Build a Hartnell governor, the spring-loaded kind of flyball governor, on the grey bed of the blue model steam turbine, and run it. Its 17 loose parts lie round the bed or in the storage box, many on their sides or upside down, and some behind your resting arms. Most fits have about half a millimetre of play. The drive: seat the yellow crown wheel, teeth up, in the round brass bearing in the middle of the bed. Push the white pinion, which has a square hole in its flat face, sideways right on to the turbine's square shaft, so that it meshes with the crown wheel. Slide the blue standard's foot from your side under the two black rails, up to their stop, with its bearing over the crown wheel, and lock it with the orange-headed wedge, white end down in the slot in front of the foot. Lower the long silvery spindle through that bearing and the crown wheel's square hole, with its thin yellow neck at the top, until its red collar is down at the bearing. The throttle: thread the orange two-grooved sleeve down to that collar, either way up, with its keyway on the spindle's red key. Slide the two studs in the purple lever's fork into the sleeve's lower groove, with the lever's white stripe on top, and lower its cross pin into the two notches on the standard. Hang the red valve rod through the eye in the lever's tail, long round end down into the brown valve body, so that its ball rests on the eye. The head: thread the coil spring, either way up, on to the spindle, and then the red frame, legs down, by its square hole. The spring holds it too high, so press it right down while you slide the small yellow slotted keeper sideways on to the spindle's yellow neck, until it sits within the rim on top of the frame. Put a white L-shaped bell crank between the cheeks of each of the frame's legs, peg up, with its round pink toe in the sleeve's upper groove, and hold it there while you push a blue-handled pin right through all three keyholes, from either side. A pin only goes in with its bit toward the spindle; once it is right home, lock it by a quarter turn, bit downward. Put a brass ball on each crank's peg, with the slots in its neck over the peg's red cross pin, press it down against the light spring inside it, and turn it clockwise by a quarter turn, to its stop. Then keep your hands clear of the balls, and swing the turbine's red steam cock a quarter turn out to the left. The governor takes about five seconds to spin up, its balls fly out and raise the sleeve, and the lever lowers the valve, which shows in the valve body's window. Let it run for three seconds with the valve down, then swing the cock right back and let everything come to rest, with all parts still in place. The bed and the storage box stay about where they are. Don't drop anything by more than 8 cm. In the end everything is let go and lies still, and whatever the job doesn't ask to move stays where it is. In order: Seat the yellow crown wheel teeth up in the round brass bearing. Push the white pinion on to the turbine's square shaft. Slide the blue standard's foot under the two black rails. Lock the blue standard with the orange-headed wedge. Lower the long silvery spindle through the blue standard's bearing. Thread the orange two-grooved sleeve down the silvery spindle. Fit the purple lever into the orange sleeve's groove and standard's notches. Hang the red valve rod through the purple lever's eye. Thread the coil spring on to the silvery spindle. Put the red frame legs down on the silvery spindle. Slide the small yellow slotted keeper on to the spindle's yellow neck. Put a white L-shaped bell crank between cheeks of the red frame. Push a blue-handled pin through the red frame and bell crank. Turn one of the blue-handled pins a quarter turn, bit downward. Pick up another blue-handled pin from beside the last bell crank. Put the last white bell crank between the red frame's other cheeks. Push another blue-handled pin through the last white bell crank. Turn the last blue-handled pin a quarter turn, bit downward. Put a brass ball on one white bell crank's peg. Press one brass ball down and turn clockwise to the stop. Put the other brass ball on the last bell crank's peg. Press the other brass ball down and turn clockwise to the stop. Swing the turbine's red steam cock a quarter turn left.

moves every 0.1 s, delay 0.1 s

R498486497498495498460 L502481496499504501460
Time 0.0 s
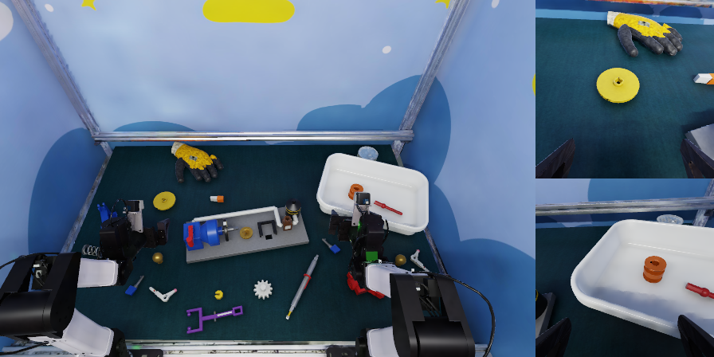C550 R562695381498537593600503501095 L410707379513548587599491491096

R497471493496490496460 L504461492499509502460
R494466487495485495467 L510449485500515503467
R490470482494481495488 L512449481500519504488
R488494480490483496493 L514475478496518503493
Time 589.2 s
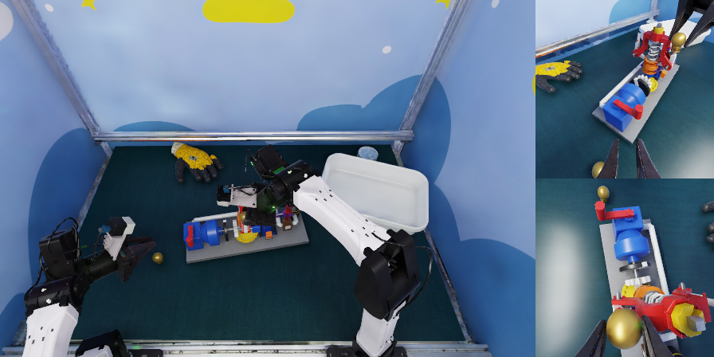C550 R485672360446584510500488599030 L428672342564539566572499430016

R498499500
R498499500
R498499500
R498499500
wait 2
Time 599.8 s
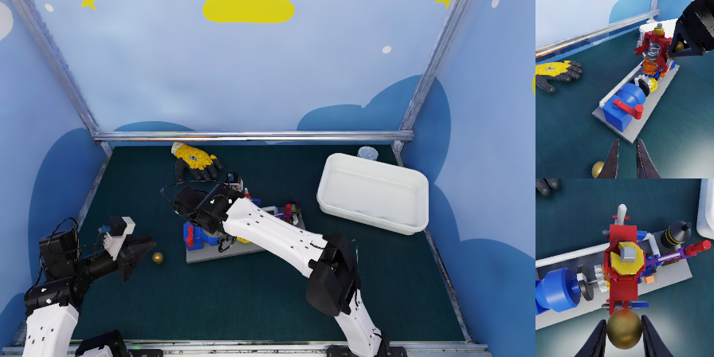C550 R483675359517583553598487489030 L428672342564539566572499430016

R503503500
R503503500
R503503500
R502503500
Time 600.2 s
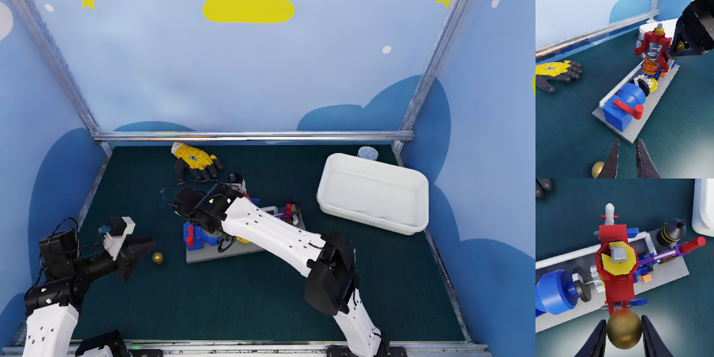C550 R484676359519583552598487485030 L428672342564539566572499430016

R502503500
R501503500
R500503500
R500502500
R500501500500500500514
R500500500500500500509
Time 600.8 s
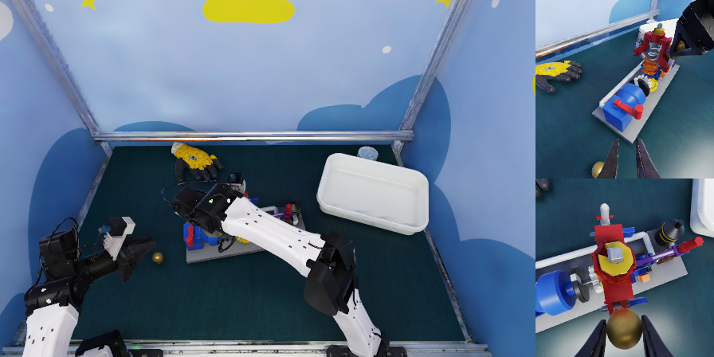C550 R484676359520583552598486485030 L428672342564539566572499430016

R500500500500500500508
R500496499
R499491499502500503500
R499490499502500503500
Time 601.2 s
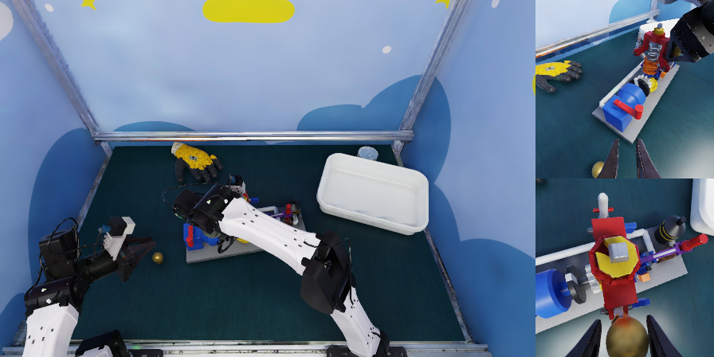C550 R484678359522583550597483485039 L428672342564539566572499430016

R499490499502500503500
R499490499502499503500
R499490499502499503500
R499490499502499503500
R499491500502500503500
R499494501
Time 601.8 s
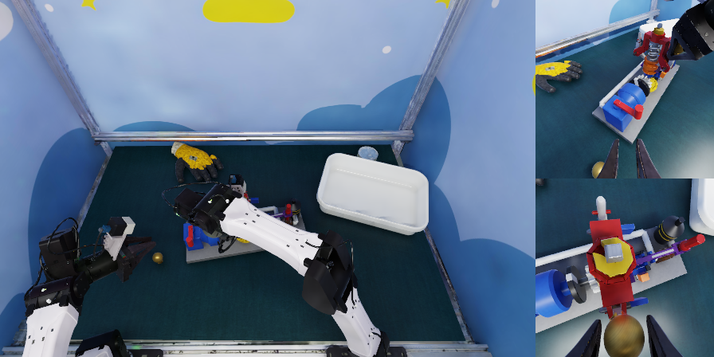C550 R484677359521583551598485485039 L428672342564539566572499430016

R499499501
hold
hold
hold
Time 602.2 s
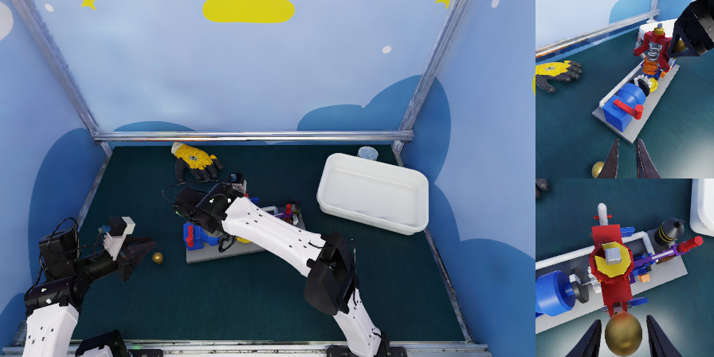C550 R484676359520583552598486484039 L428672342564539566572499430016

hold
hold
R503500500499498498515 L500500500500500500537
R506500501499496497515 L500500500500500500537
R510499501498492494509 L500500500500500500520
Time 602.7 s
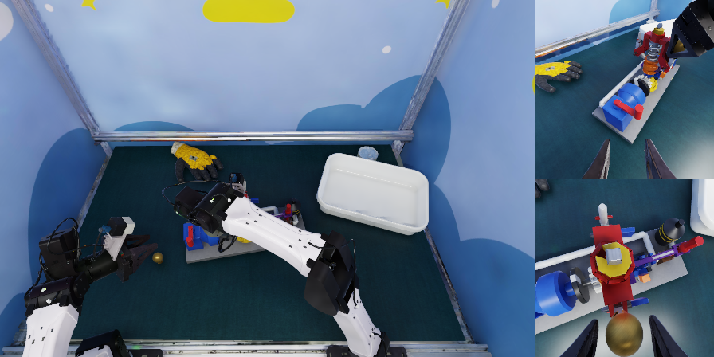C550 R484676359520583552598486485049 L428672342564539566572499430042

R514497501497489493500
R517494503497486492500
R519493504497483491500
R518494506496481489500
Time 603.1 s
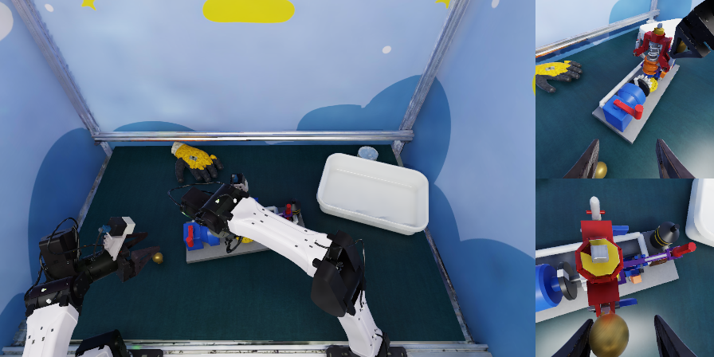C550 R489676359521583551598479495053 L428672342564539566572499430052

R515495508496480489500
R513496509495479488500
R513497510495479487500
R512497510495479487500
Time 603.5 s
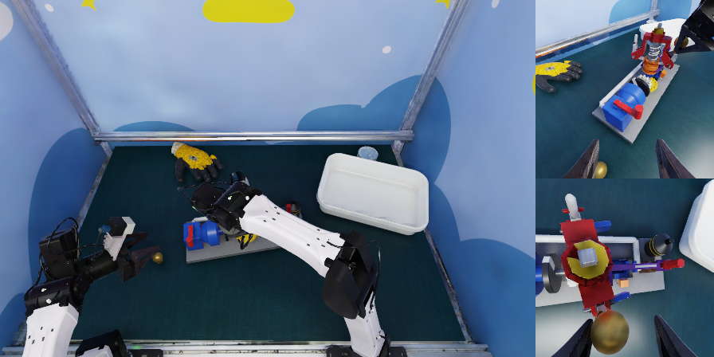C550 R493675360520583552594469513053 L428672342564539566572499430052

R512497511495479487500
R512498512495479487500
R511498513495480487500
R510498513495480487500
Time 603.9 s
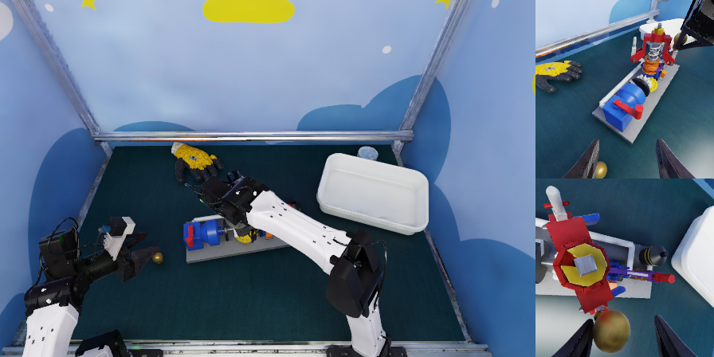C550 R496674364520583552586460532053 L428672342564539566572499430052

R509498513495479487500
R508498513495479487500
R507498514495479487500
R506498515495479487500
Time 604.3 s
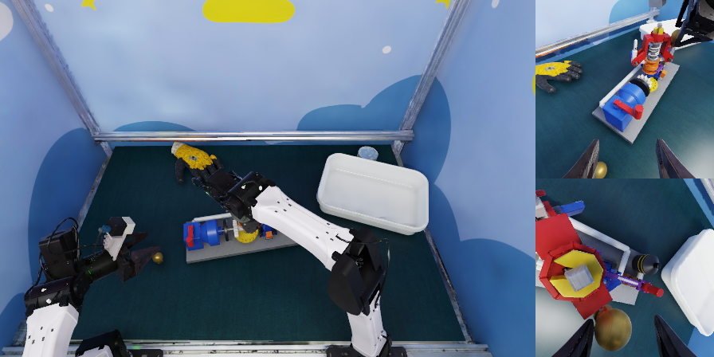C550 R498674367520583552573452549053 L428672342564539566572499430052

R505498515495479487500
R503498517495479487500
R502499518495479487500
R500501517495482488500
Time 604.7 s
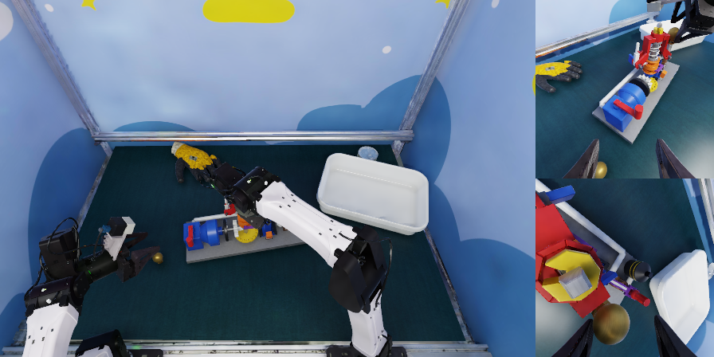C550 R500673370519583552556448564053 L428672342564539566572499430052

R500502516496485489500
R498503511498490492500
R497504507499494495500
R496502501499497497500
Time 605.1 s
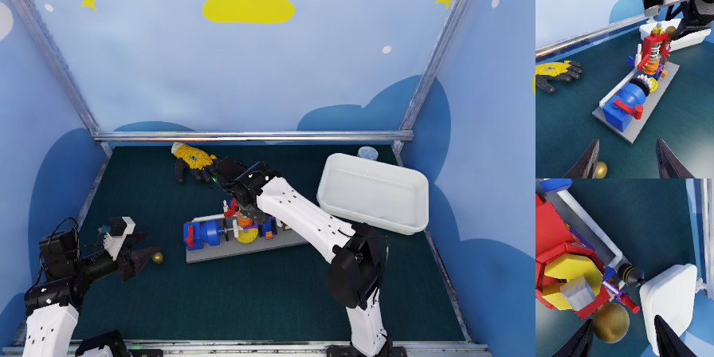C550 R500672373519584552543446572053 L428672342564539566572499430052

R494500498500498498500
R492494492
R491489488
R489481484 L497505502493496498500
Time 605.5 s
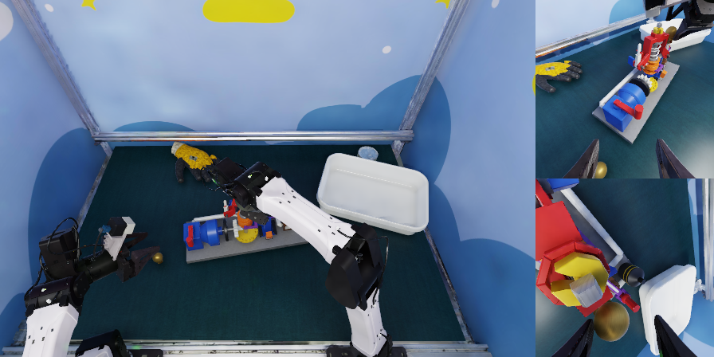C550 R499672372519584551541446573053 L428672342564539566572499430052

R490477481 L494511504487492496500
R495479476502502504500 L492515506482489495500
R498486472504504509500 L490517507479487494500
R502493472505505514500 L489517508478485494500
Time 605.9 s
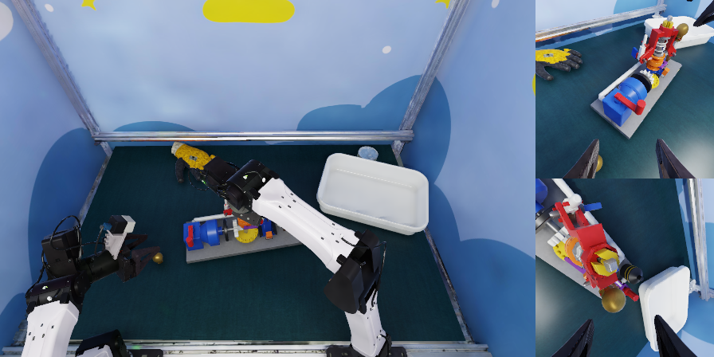C550 R495664366515583554543446572053 L427676343562544565576489435052

R501487477509505521500 L488516507478484495500
R497486483511505526500 L488516506478483495500
R493489487511504528500 L487516506479483495500
R490494488510503529500 L487517505479482496500
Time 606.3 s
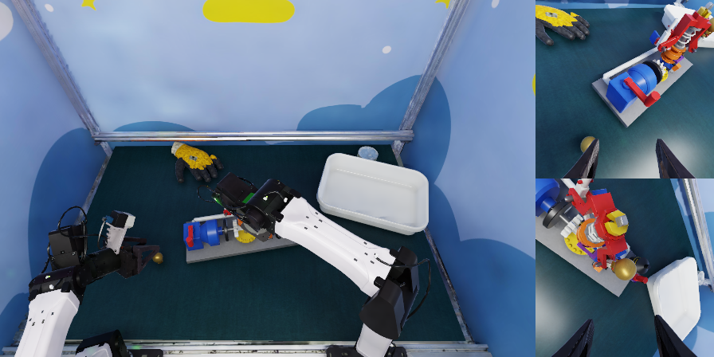C550 R501662356506581559553448567053 L424682344556555562582471451052

R489497489510502530500 L487518504479482496500
R490499489510502531500 L487518504479482496500
R490497489510501532500 L486517503479481497500
R489497490510501532500 L486518502480481498500
